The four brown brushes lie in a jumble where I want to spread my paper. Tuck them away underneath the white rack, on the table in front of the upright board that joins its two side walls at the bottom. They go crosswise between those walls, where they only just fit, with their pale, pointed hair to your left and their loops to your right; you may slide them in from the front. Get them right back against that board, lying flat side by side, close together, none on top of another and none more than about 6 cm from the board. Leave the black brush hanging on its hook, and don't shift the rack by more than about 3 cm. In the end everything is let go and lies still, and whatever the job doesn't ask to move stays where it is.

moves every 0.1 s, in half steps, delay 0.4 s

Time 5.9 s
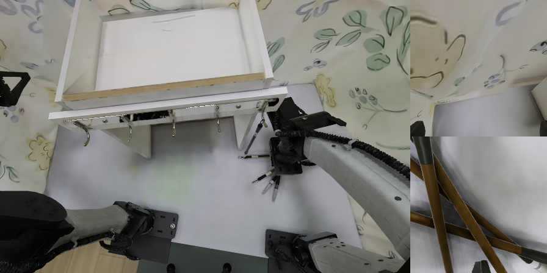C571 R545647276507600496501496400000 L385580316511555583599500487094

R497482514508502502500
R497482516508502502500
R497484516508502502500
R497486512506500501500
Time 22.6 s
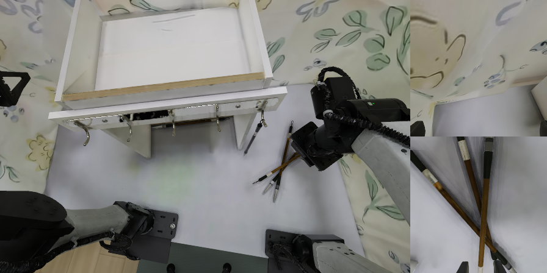C571 R557633281501600502554501416020 L385580316511555583599500487094

R500498480494504501500
R501498478492504500500
R500496480492504500500
R500496480494502501500
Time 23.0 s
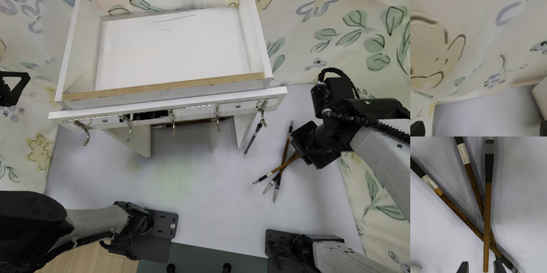C571 R557635282500600503551502414020 L385580316511555583599500487094

R500496480494502501500
R500496484
R499494487
R499494494
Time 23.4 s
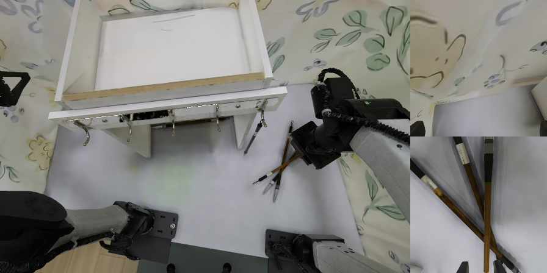C571 R557635282500600502550502413020 L385580316511555583599500487094

R500494498
R500496500
hold
hold
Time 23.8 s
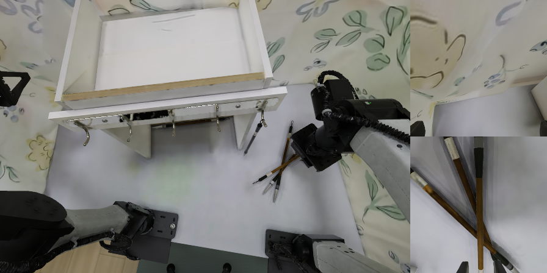C571 R557635279499600499549499413020 L385580316511555583599500487094

hold
hold
R502526517506500499500
R504554530513498499500
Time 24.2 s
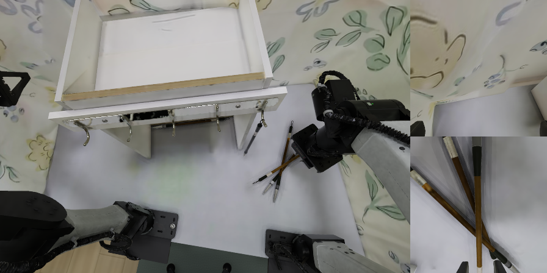C571 R557635279499600499549500413020 L385580316511555583599500487094

R506576530513498497500
R507586534513498497500
R506578530509498498500
R505568524507498497500
R505544522507498497500
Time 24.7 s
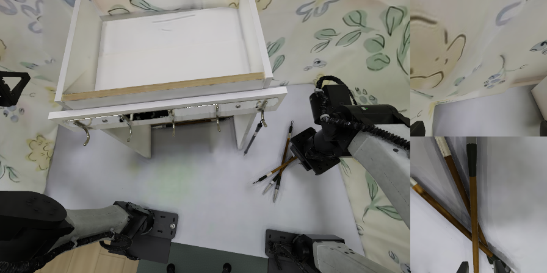C571 R557639278499600499549499413020 L385580316511555583599500487094

R504530519504498499500
R505526515
R505526513
R505526513
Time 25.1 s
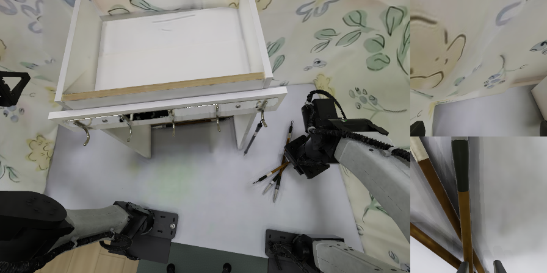C571 R557649277499600498549498413020 L385580316511555583599500487094

R505526513
R505524513
R506524512
R505522513
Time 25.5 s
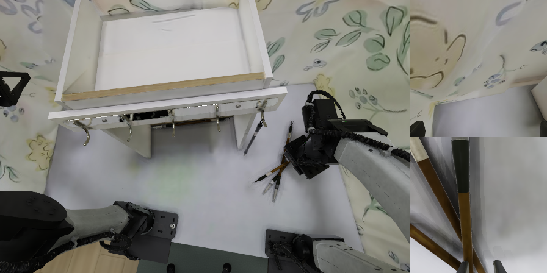C571 R557649277499600498548499413020 L385580316511555583599500487094

R505522513
R505522513501498496479
R505522513501498496479
R508522508499498494493
R510522500497498493500
R508522500497498493500
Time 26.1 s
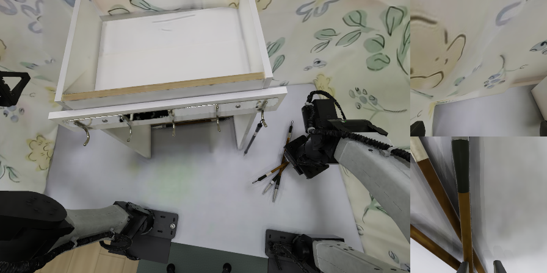C571 R557650278498600499548500413014 L385580316511555583599500487094

R509522498495498495500
R510500484489498493500
R508478471483498494500
R509448488491498494500
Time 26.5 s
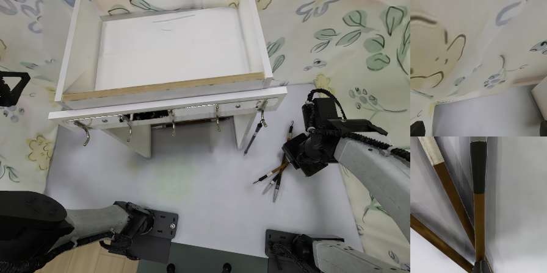C571 R556650279498600501548502413000 L385580316511555583599500487094

R509420504497498493500
R508428518505498495500
R509446514507498495500
R508472500
R507480497
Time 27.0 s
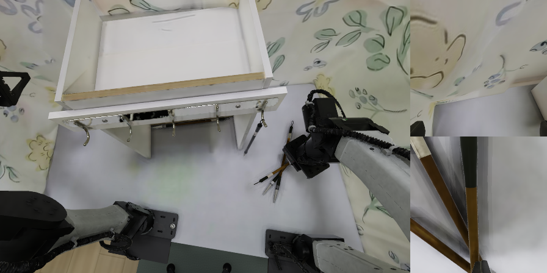C571 R557647277498600497548498413000 L385580316511555583599500487094

R505480503501498494500
R507480506503498495500
R507480508503498495500
R505484507505498497500
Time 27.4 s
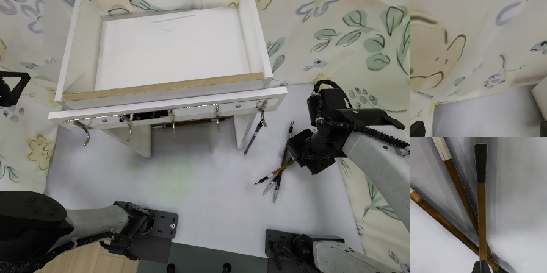C571 R557642279498600499548500412000 L385580316511555583599500487094

R501492504
hold
hold
hold
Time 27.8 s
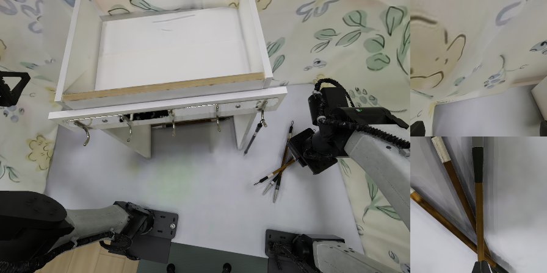C571 R557640279499600499548499412000 L385580316511555583599500487094

R499504504500498500514
R501508506502498500508
R502510511504498499517
R500514516508498500509
R500542520509500498512
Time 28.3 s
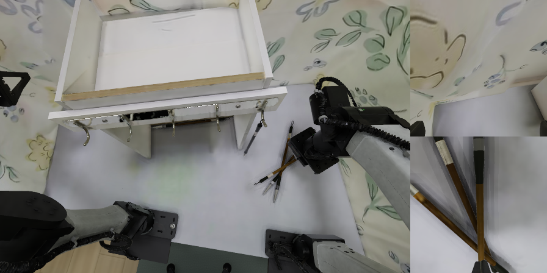C571 R558639279500600500549500413001 L385580316511555583599500487094

R501570523511500498505
R500582508504500499500
R500582500500500500500
R500560502498500502500
